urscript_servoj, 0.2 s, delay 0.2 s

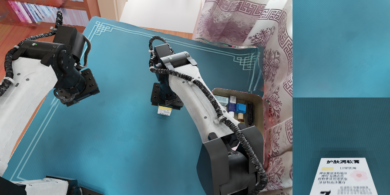R joints 35 132 115 -72 0 29, 367 33 65, 1 1 -100, 12 -99 -1, 45. L joints 9 86 73 -69 0 -35, 285 273 154, 14 2 -99, 68 -73 8, 50. Camera 94 18 699, 40 13 -91, 30 -95 0
servoj([0.6190, 2.3097, 2.0100, -1.2645, -0.0025, 0.5056]) # right
rq_move(132) # right
servoj([0.1497, 1.5008, 1.2816, -1.2100, 0.0013, -0.6054]) # left
rq_move(119) # left

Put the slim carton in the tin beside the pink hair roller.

servoj([0.5294, 2.1382, 1.9982, -1.4401, -0.0022, 0.4209]) # right
rq_move(140) # right
rq_move(120) # left
